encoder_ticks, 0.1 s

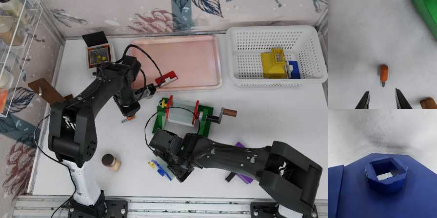R joints 65 108 70 -36 -6 109, 153 60 51, 1 29 -96, -69 -69 -21, 86. L joints -15 117 88 -66 -4 43, 352 218 60, -8 9 -99, -85 -53 2, 36. Camera -11 7 905, 40 8 -91, 2 -100 -8
2787,3276,2840,1636,1978,3289,86,1879,3385,3053,1294,2005,2533,36

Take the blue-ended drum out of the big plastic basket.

2790,3293,2836,1617,1986,3297,45,1879,3385,3053,1294,2005,2533,36
